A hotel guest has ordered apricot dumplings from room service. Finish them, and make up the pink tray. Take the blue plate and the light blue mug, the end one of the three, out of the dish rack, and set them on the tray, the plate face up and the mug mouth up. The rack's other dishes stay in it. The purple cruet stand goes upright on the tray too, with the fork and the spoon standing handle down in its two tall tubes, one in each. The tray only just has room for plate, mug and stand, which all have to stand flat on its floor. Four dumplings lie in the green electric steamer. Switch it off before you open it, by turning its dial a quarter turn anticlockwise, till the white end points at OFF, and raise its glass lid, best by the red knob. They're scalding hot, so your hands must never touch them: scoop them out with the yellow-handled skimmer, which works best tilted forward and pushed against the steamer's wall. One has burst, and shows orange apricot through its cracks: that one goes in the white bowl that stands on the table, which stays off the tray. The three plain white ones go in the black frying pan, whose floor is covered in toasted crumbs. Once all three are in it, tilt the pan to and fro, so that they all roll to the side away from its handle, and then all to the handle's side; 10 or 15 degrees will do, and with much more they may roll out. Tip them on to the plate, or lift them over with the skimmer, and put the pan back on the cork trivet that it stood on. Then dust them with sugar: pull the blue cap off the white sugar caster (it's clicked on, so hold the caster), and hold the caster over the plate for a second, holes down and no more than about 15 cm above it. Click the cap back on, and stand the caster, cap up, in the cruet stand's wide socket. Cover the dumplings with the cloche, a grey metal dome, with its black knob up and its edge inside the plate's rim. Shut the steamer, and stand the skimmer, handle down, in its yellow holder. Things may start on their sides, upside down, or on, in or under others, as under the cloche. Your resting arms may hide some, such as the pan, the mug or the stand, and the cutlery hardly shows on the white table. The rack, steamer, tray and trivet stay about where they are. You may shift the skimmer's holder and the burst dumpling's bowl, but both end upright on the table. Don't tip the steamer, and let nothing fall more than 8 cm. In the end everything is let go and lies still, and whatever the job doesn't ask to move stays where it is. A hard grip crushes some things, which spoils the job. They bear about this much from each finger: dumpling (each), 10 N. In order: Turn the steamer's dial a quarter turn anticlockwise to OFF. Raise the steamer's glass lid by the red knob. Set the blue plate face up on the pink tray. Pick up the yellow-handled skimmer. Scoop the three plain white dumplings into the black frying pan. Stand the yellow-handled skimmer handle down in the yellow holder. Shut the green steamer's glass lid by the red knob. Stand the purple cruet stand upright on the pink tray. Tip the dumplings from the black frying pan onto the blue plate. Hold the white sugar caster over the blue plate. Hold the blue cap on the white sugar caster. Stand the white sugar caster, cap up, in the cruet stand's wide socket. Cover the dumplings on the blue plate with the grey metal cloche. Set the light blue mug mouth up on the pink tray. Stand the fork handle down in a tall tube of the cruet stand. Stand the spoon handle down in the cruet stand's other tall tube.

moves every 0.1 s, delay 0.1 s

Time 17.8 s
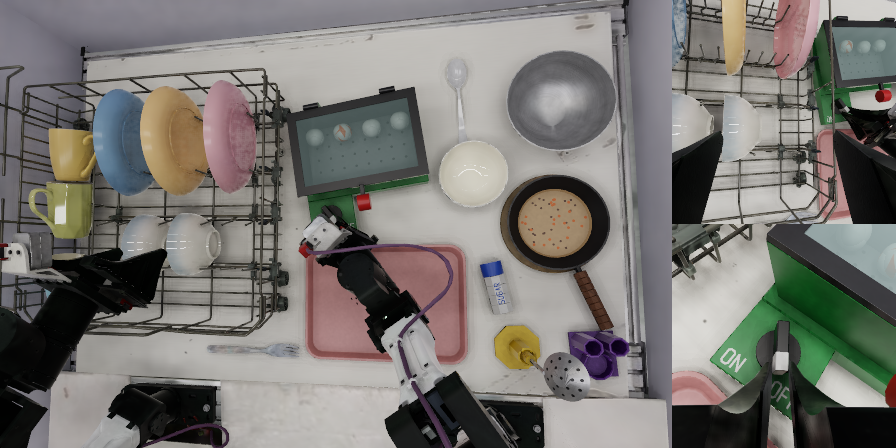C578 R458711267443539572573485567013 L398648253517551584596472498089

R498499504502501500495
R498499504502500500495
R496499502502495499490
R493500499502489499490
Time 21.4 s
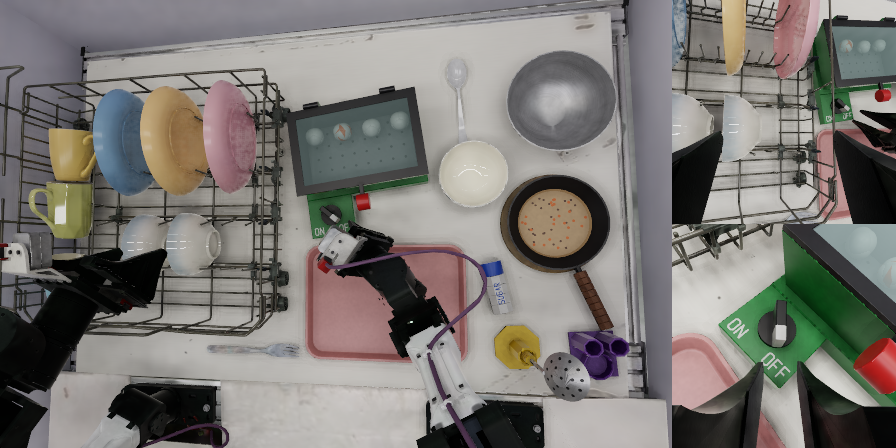C578 R464706263431537562560482578026 L398648253517551584596472498089

R505500497498503500500
R505500497498503500500
R504500498499503500500
R503500499
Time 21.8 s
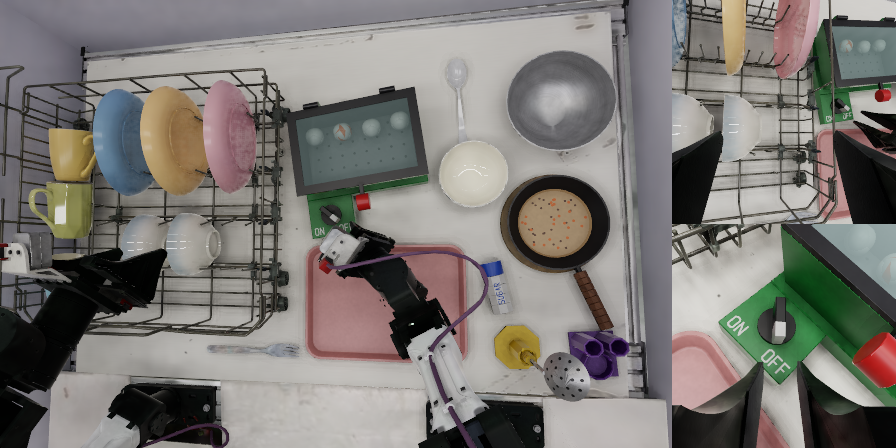C578 R465706262432538563561483577026 L398648253517551584596472498089

R502501499
hold
hold
hold
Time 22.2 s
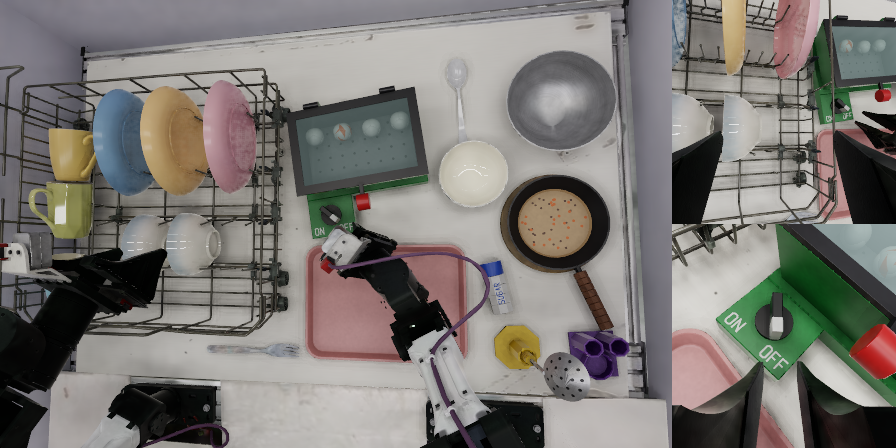C578 R465706262433539563563483576026 L398648253517551584596472498089

hold
R511506493495504500520
R524512487490509499520
R526513486490510499515
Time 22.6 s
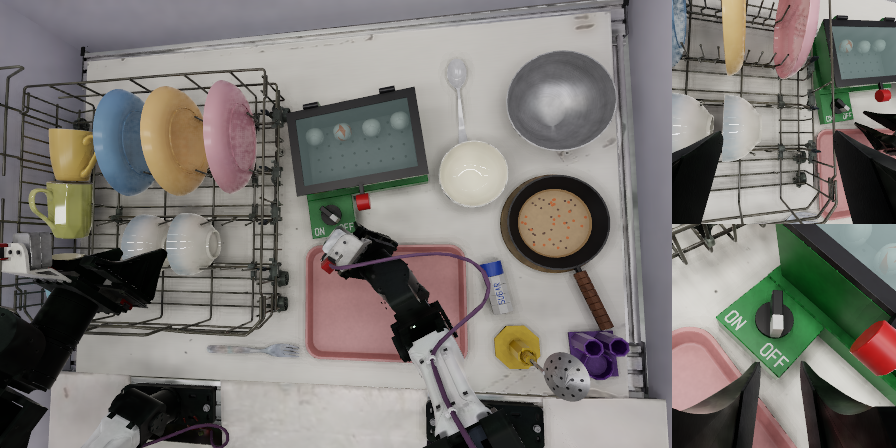C578 R467707260434541563564486576045 L398648253517551584596472498089

R533509487490514499500
R537507487490518500500
R532505489492516500500
R523498496492518500500
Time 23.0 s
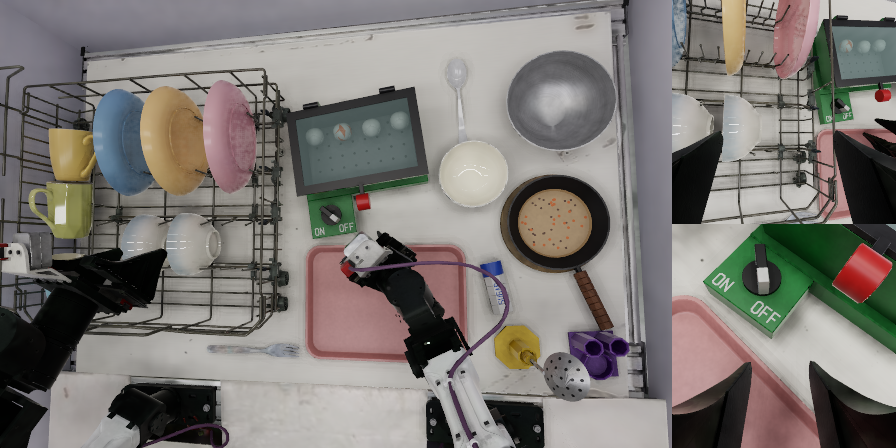C578 R477708256444546569574491566046 L398648253517551584596472498089

R514493503491521500500
R507488507490524500500
R500478513491525500500
R495472517492526501500
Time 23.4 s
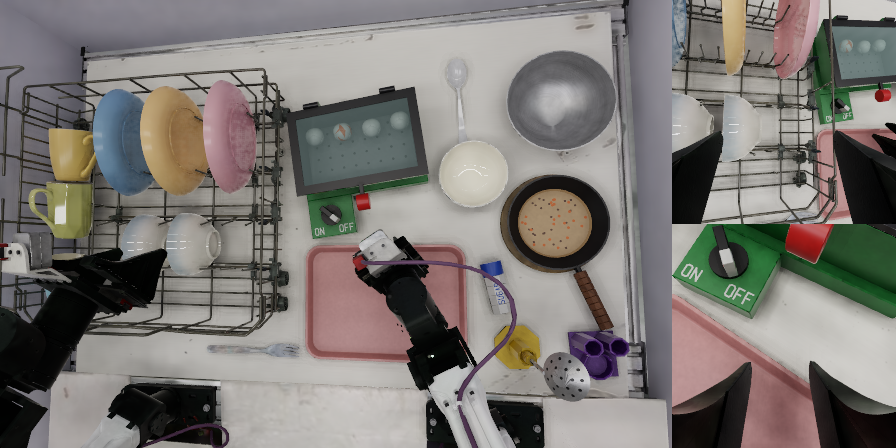C578 R481706256456551574584495553046 L398648253517551584596472498089

R498473517492528500500
R500476514491529499500
R502479512490529499500
R499481513492524499500
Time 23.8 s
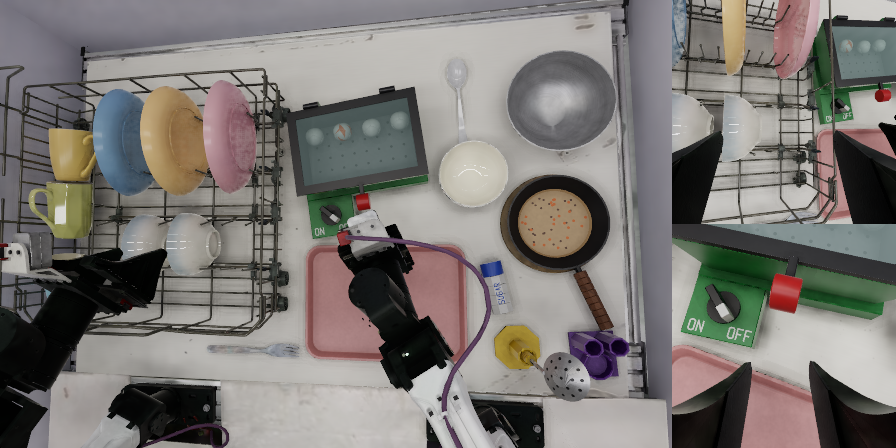C578 R477694262475554580596500529046 L398648253517551584596472498089

R495483514494519499500
R497492509496512498500
R498498505497507498500
R501503502498504498500
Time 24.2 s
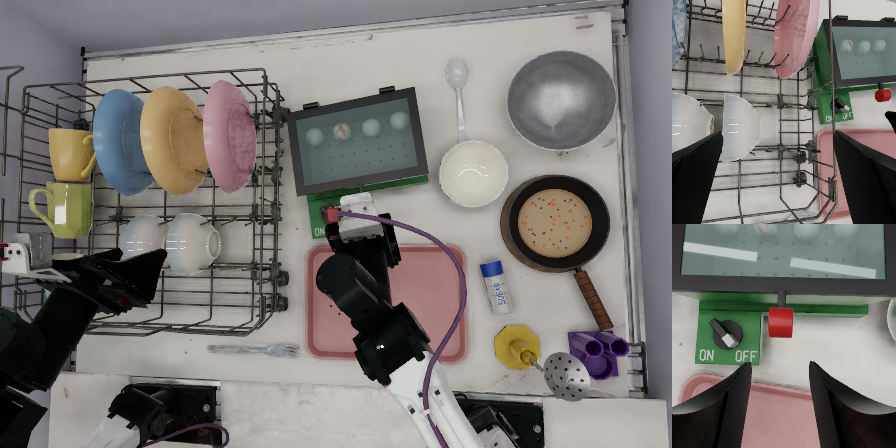C578 R476689265486557581599502516046 L398648253517551584596472498089

R500502502499503498500
R498501503
R497500504
R496499504
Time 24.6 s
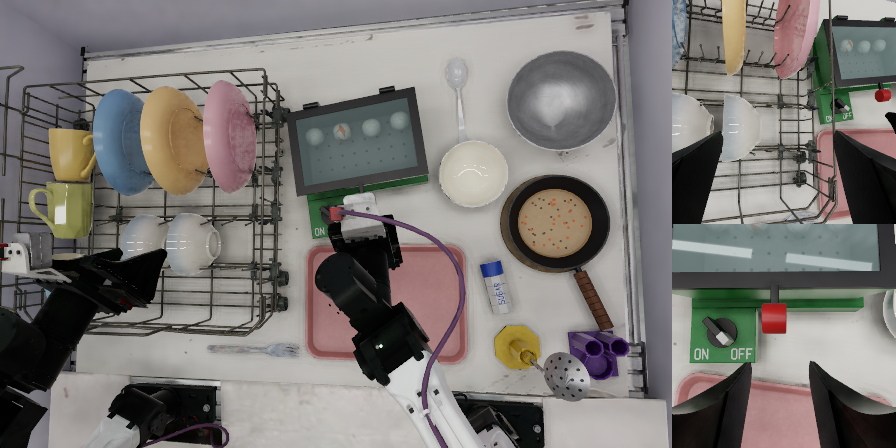C578 R477691264489559580599501513046 L398648253517551584596472498089

R496497503
R498497502
R499498501
hold
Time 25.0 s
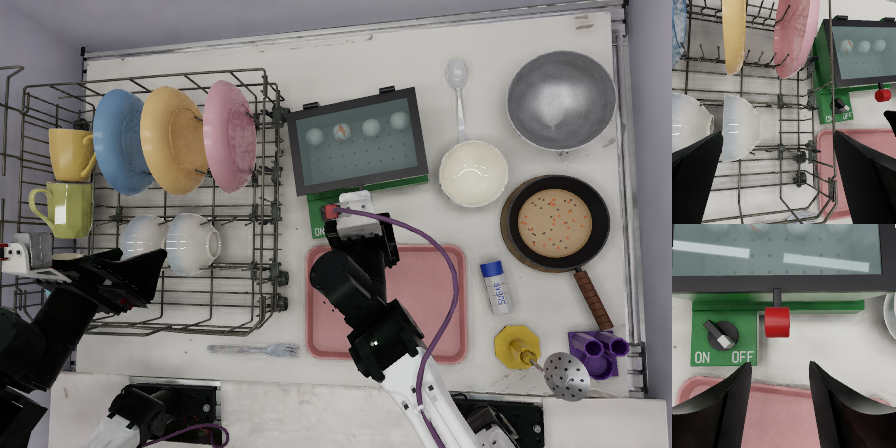C578 R476690265490558581599500513046 L398648253517551584596472498089

hold
R496502509501499501500
R493505518502498502500
R493511525
R494515528501499502500
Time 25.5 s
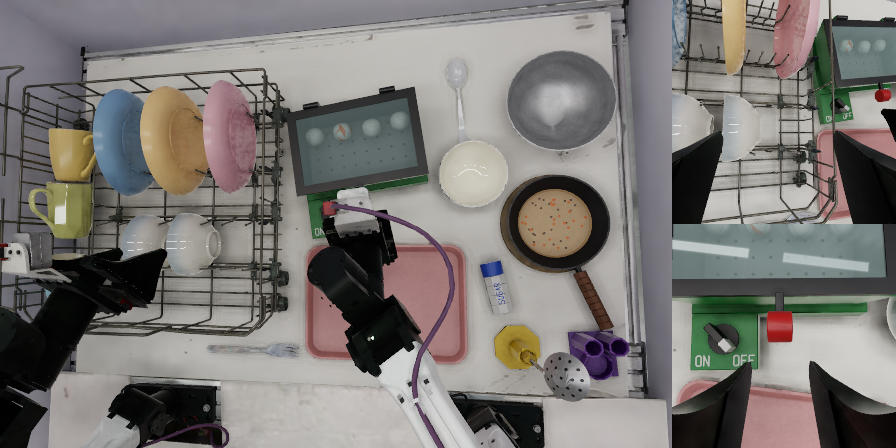C578 R474693268490559580599500513046 L398648253517551584596472498089

R496512527
R496507524502498502500
R496502518502498502500
R497500515502498502500
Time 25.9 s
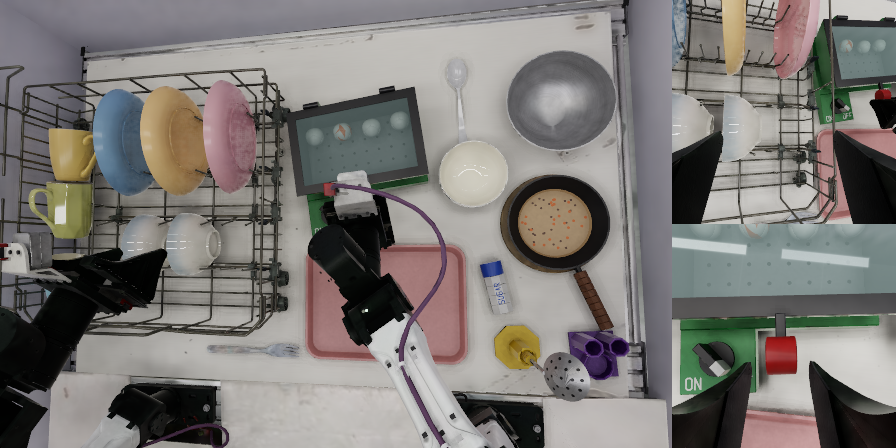C578 R474698273491560579599500511046 L398648253517551584596472498089

R498498511502498502500
R499498508502497501500
R500498506502497501500
R500498505502497501500
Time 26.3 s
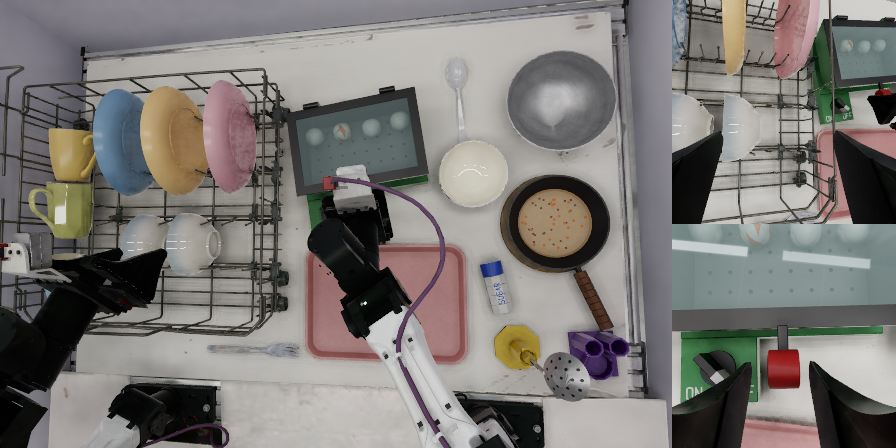C578 R473698275491560580599500512046 L398648253517551584596472498089

R501498504
R501499504
R501500503501498501460
R500501501500499500460
